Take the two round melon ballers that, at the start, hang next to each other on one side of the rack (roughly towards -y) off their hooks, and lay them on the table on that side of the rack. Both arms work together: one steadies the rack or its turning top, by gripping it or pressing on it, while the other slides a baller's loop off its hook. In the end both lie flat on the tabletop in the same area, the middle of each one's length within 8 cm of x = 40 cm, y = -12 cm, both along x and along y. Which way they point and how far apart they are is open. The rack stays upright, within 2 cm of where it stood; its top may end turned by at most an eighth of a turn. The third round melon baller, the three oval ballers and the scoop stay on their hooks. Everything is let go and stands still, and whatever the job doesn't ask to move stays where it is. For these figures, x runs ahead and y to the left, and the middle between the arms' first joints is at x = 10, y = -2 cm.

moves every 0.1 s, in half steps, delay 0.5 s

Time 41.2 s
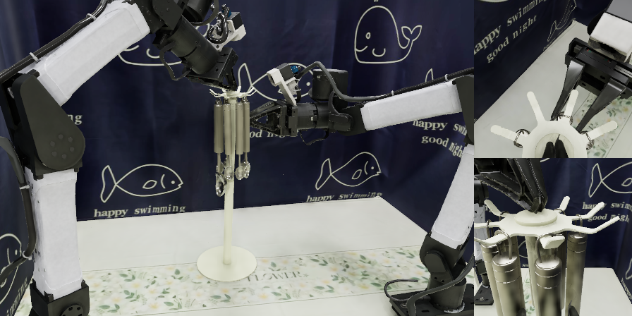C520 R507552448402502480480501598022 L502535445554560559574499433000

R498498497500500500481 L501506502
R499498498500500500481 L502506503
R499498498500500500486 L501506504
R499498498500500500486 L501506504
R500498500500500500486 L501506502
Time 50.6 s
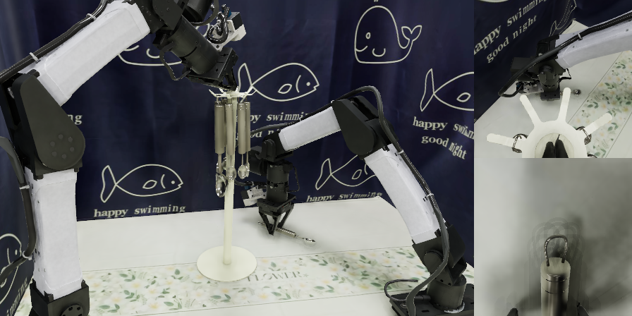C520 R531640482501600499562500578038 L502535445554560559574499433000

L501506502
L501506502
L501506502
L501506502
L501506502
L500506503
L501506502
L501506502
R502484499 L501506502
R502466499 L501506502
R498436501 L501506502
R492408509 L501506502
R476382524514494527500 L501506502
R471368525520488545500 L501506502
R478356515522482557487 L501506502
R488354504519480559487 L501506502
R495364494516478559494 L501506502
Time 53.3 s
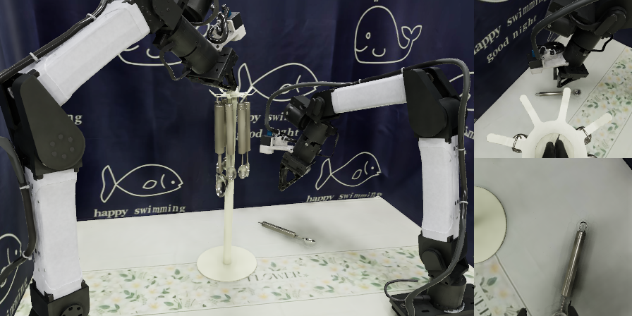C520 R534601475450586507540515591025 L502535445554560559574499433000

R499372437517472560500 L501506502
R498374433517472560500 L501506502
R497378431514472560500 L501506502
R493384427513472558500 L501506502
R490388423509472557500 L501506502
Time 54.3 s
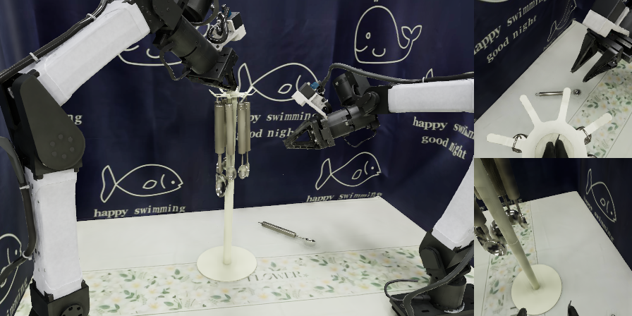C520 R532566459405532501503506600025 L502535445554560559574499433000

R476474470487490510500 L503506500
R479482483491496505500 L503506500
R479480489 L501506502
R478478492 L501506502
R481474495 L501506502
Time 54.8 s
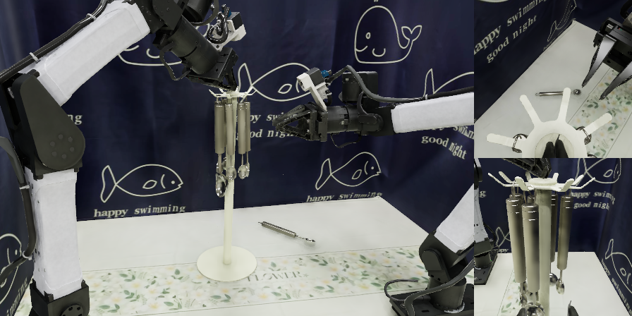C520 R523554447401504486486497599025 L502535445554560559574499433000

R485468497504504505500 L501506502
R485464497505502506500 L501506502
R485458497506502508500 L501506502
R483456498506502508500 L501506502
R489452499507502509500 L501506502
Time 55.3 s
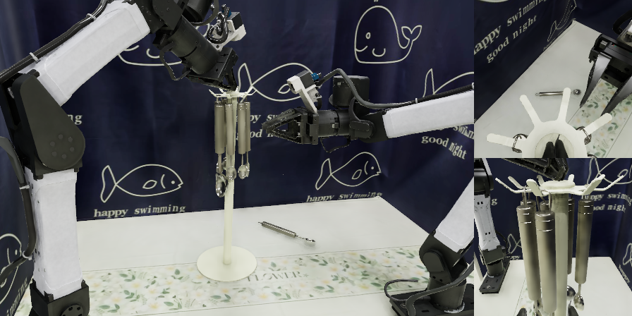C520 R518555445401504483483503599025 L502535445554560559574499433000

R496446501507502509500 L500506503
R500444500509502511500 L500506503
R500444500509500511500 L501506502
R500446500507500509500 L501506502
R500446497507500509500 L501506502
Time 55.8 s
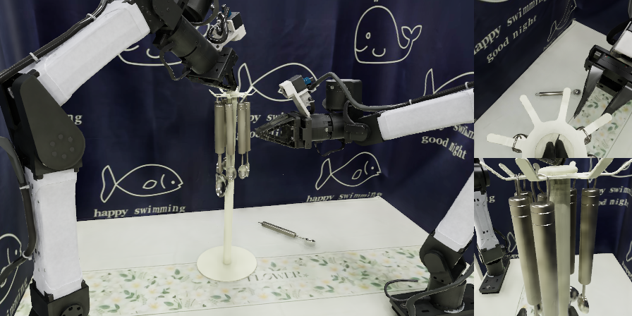C520 R515558444401505484484505599025 L502535445554560559574499433000

R500458497506500508500 L501506502
R502476496 L501506502
R503484498 L501506502
R503488498 L501506502
R505490496 L503506500
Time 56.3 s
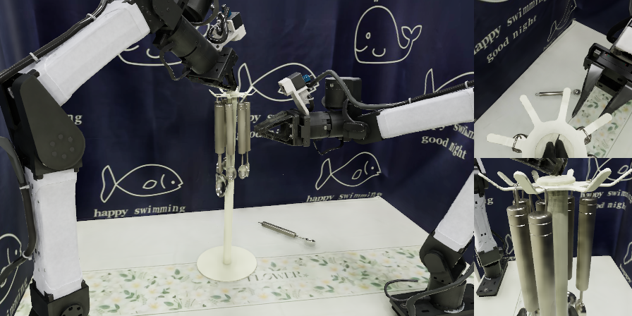C520 R514554444401503485485502599025 L502535445554560559574499433000

R503492498 L503506500
R502496499 L501506502
L501506504
L501506502
L501506502
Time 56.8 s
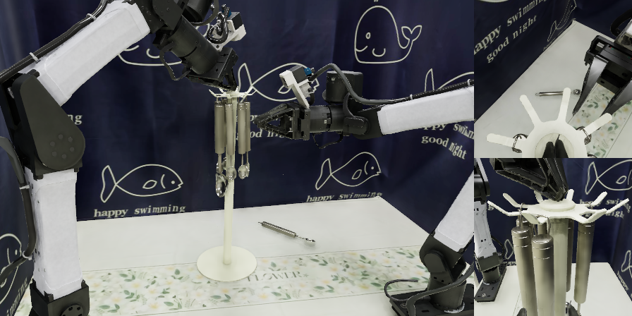C520 R514552444401502485485501599025 L502535445554560559574499433000

R482502496 L501506502
R464500493 L501506502
R452502494 L501506502
R451510503 L501506502
R466516509498504497494 L501506502
R480514510499504498494 L501506502
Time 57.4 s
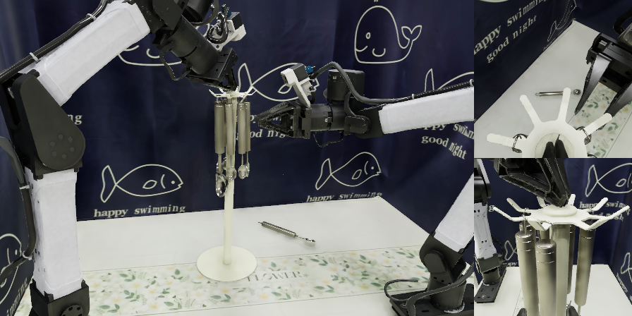C520 R514551444401501485485500599025 L502535445554560559574499433000

R487510510 L501506502
R491512507 L501506502
R489512506 L501506502
R492512506 L501506502
R494512505498500497480 L501506502
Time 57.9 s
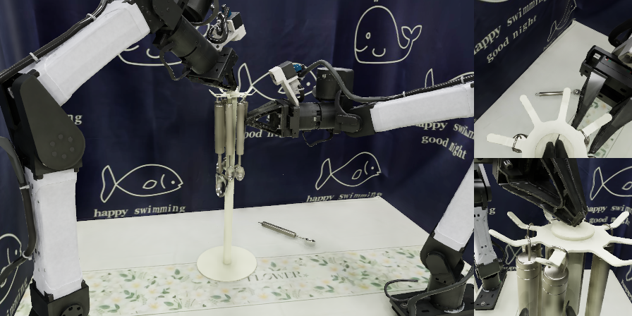C520 R508549442401501484484500599020 L502535445554560559574499433000

R497506502499500498480 L501506502
R498504501499498498486 L501506502
R497504500499498498486 L503506500
R497504500500498500486 L503506500
R507498499 L501506502
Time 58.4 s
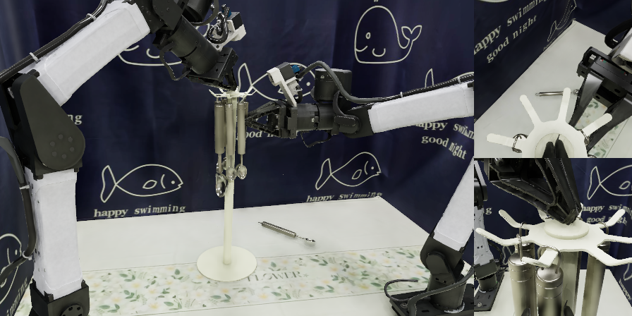C520 R507550442401501485485500599015 L502535445554560559574499433000

R518492496 L501506502
R526486495 L501506502
R534480491 L501506502
R540476489 L501506502
R540474489 L501506502
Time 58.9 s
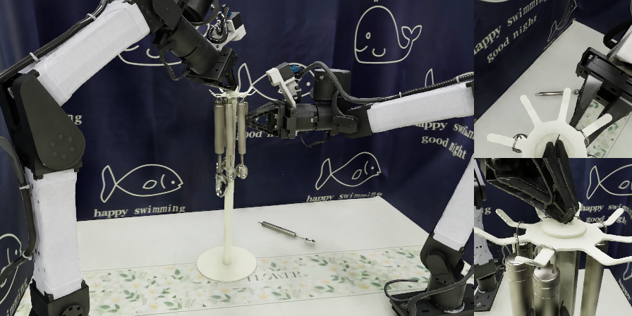C520 R507550443401501485485500599015 L502535445554560559574499433000

R538472490 L501506502
R529480492 L501506502
R529482492 L501506502
R529484492 L501506502
R534480491 L501506502
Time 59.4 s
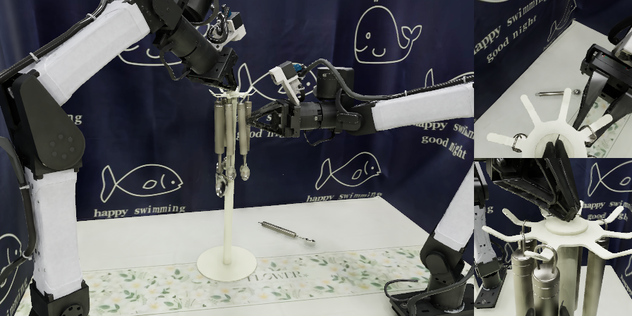C520 R510549442401503485485502599015 L502535445554560559574499433000

R534480491 L501506502
R528486493 L501506502
R522490495 L501506502
R518494496 L501506502
R518494496 L501506502
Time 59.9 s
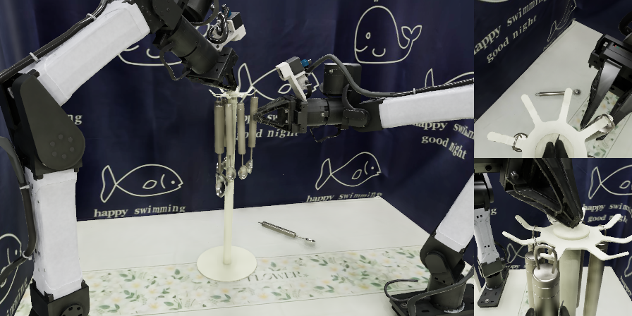C520 R512547441401502484484501599015 L502535445554560559574499433000

R518494496 L501506502
R515496496 L501506502
R508504497 L501506502
R503510500 L501506502
R501514502 L501506502
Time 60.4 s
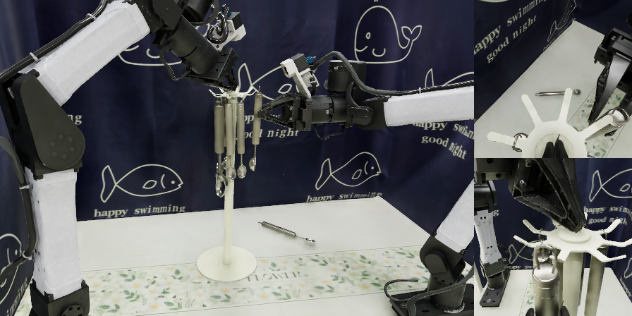C520 R514546441401502484484501599015 L502535445554560559574499433000

R500510503 L501506502
R498506501 L501506502
L501506502
L501506502
R521506517497504490490 L500490503502494499500
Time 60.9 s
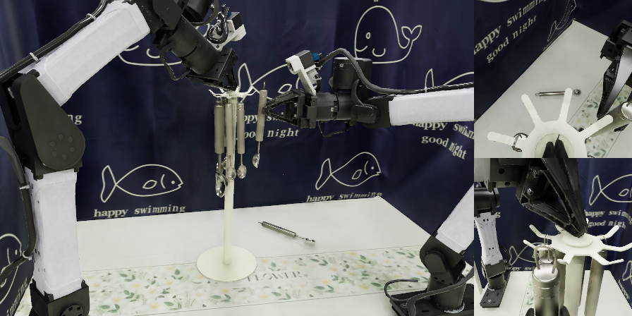C520 R516544440401501484484499599015 L502535445554560559574499433000

R544510534494508482490 L500474503504488499500
R554506546499512476490 L496458498511476494500
R554492546507510477490 L492444496517464489500
R535474528519504488490 L488446494516468488500
R523492533520502487490 L477436487520466484500
R517518538513504477490 L468426482525462480500
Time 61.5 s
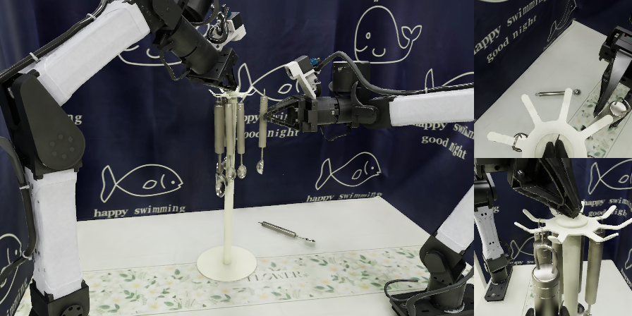C520 R518549442401507486487508599015 L502535445554561559574499433000

R508520539511504481490 L467426480525466480500
R502528544513508477490 L456424473527464476500
R502540547510510471490 L447418468530460474500
R499532544511510476490 L448418470529466475500
R497540548510512471490 L441418467526472475500
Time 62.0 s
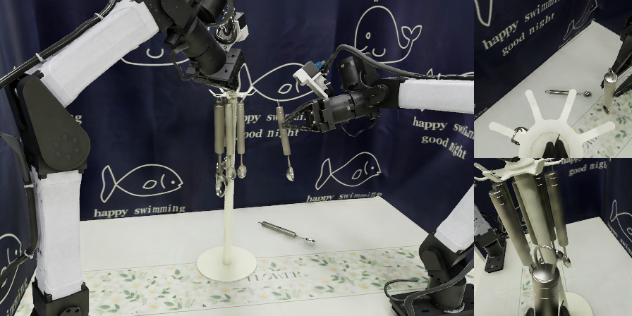C520 R529557450405530493499520598015 L503535444540560569585504447000

R494548548507512467490 L436420464524476476500
R492538542507510474490 L444422465521482475500
R488548540506510472490 L446422467519488475500
R486554534504510466490 L447430465515490478500
R484542528503508472490 L455438469515494480500
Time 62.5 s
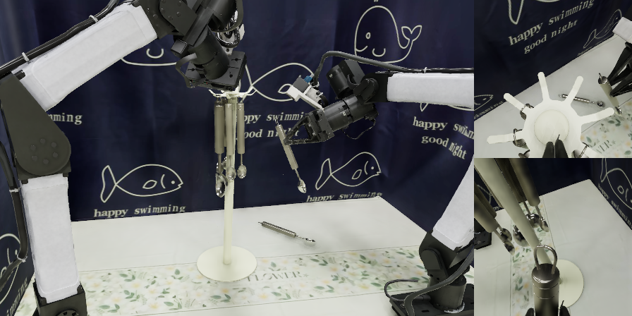C520 R531567455412547496507522597015 L500534440529554579592507461000

R484550531504510469490 L466438476515496480500
R481554530501512466490 L472440484512496480500
R480544526500510472490 L476440486512496480500
R481552528500514467490 L476440486512496480500
R480558529498516466490 L479438486512496480500
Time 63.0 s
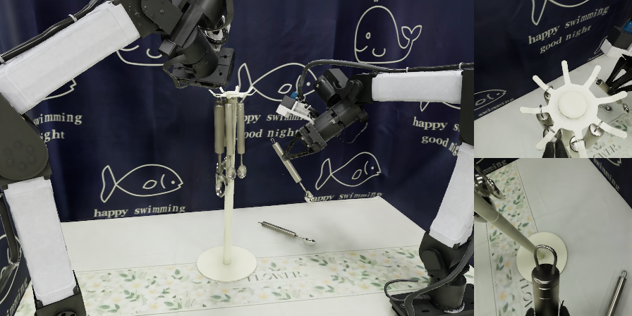C520 R531581462425567501521522595015 L494532435525549583594507468000

R480544526500512472490 L480442488512498483500
R481554525498514468490 L483450491510498484500
R480558526498514466490 L489468496507498489500
R477546523500512472490 L499486498503500495500
R480556523498514468490 L504498502
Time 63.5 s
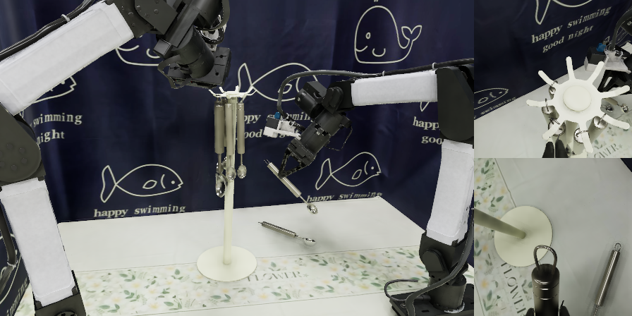C520 R529593465442581503532520593015 L492530434525548584595506469000

R479560525498516466490 L506504501
R476548521500512472490 L504504502
R481560518500512467490 L504504502
R481562520500514464490 L504504502
R478552520500512472490 L503504500
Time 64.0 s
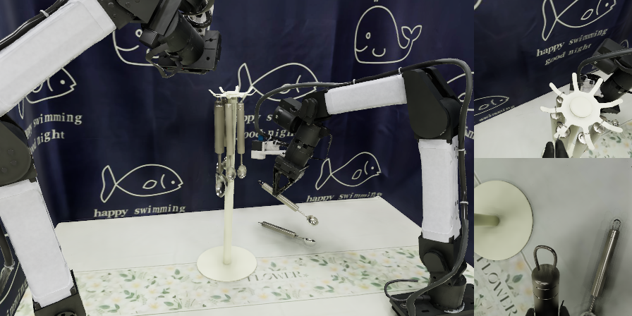C520 R528606468462593501544517588015 L490524433527542587596500470000

R480562516501512469490 L503504500
R482560516500512467490 L503504500
R480554516502510473490 L503504500
R483554514503508478490 L503504500
R483544511505506483490 L503504500
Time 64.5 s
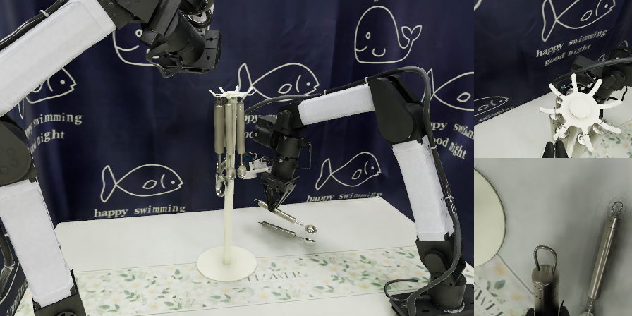C520 R527618470482598498553512584015 L490523433527542587595500470000

R482538509504504486490 L503504500
R485536507503504488490 L503504500
R487524506504502492490 L503504500
R487522506505500496490 L503504500
R485520504 L503504500
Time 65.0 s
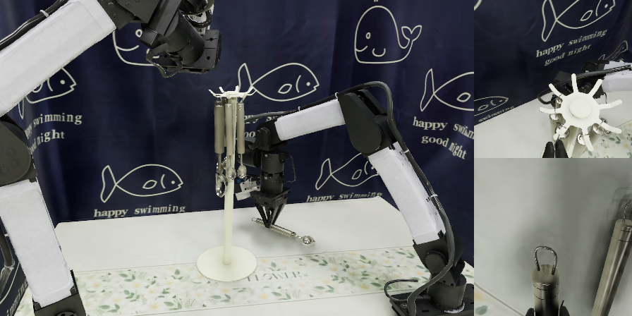C520 R525631472501600494561504579015 L490523433527542587595500470000

R487524500 L503504500
R489530499502496496490
R495536497501496494490
R495538494501496494490
R497532492501496494490
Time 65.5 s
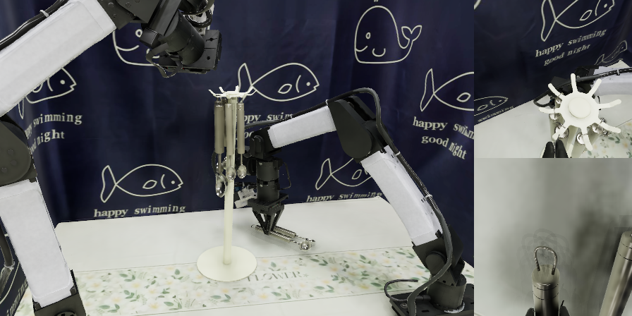C520 R525635472504600494563502577015 L490523433527542587595500470000

R498528491499496493490
R497524492499496493524
R497524492499496493524
R497522492501496494517
R495520494501496494500
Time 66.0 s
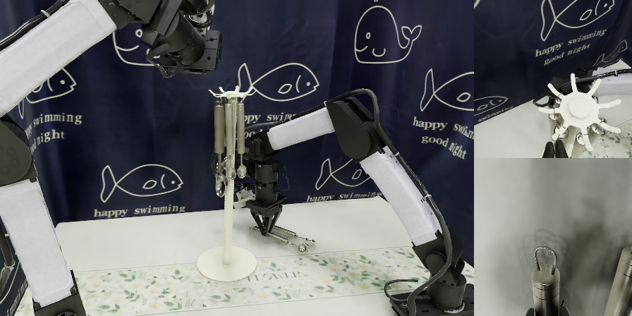C520 R524637473503600495563502577015 L490524433527542587595500470000

R496516495
R497510500
R498502504
R497502502
R497502502
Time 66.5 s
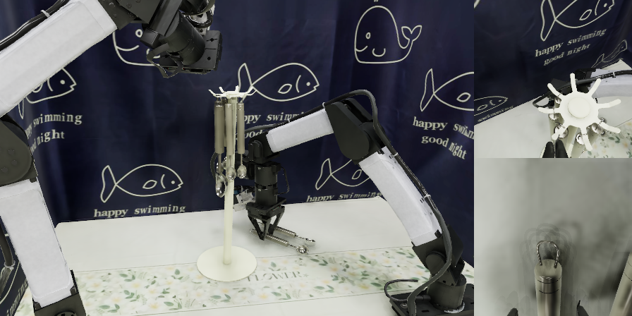C520 R524638473505600495563501578037 L490524433527542587595500470000

hold
hold
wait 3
R500472500
R500446500
R498408501
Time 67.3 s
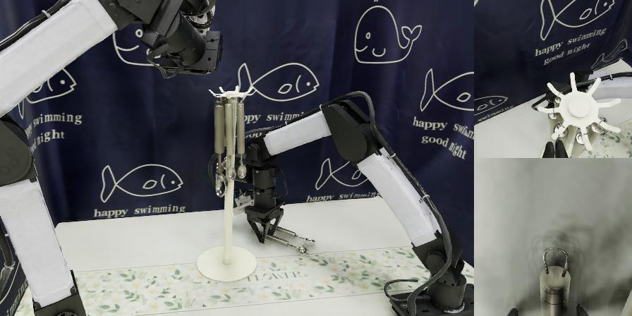C520 R524640472506600495562500578037 L490524433527542586595500470000

R494382505
R492372506506500508500
R491372507507500509500
R494404505507500509500
R494438505507500509500
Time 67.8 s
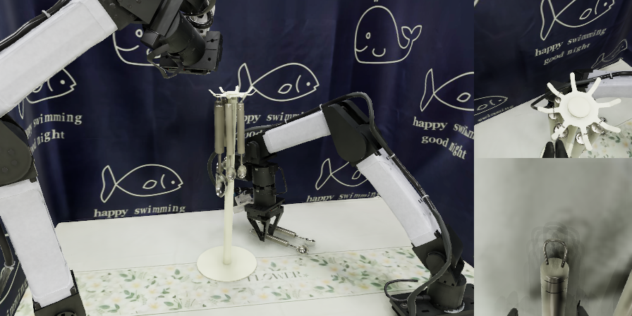C520 R524637472508599493562500578037 L490524433527542586595500470000

R502464499
R503464498
R502464499
R502466499
R500468500504500505500
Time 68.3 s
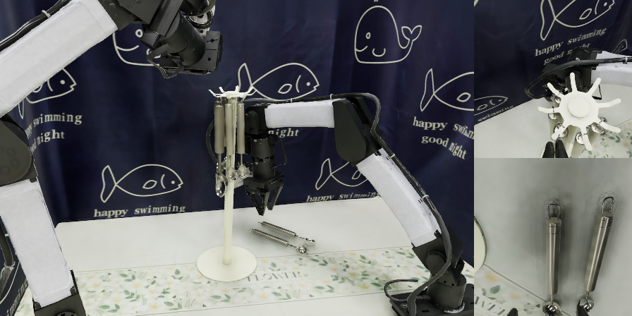C520 R523619473508600494562500578037 L490524433527542586595500470000

R500470500504500505500
R498474501504500505500
R498484501
R500494500
hold
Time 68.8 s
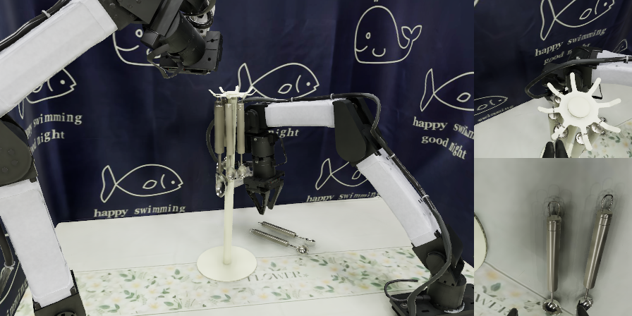C520 R523618473508599494562500578037 L490524433527542586595500470000

R502504499
R500504500
R500504500
R500504500
R500504500
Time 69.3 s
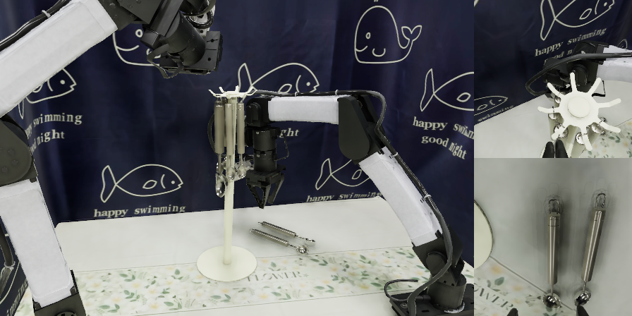C520 R523615473506600496562500578037 L490524433527542586595500470000

R500504500
R500504500
R499504498
R500504500
R500504500
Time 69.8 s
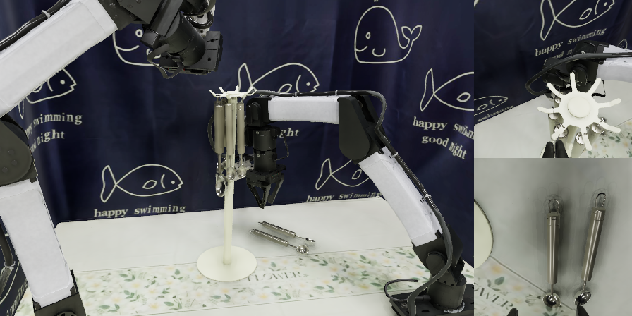C520 R523614473506600496562500578037 L490524433527542586595500470000

R500504500
R502504499
R502506499
R502506499
R500506497
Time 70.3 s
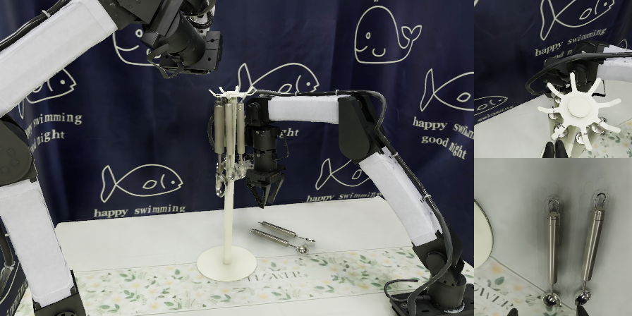C520 R523614473506600496562500578037 L490524433527542586595500470000

R502506499
R502504499
R502504499
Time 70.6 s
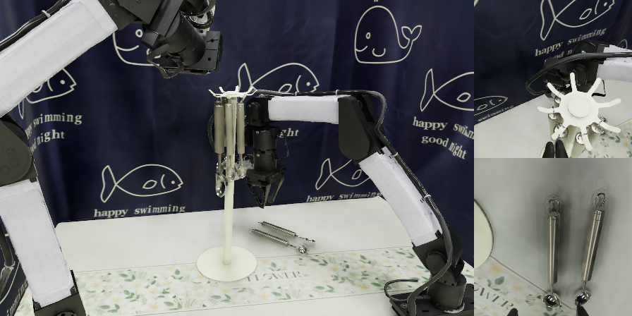C520 R523614473506600496562500578037 L490524433527542586595500470000

done
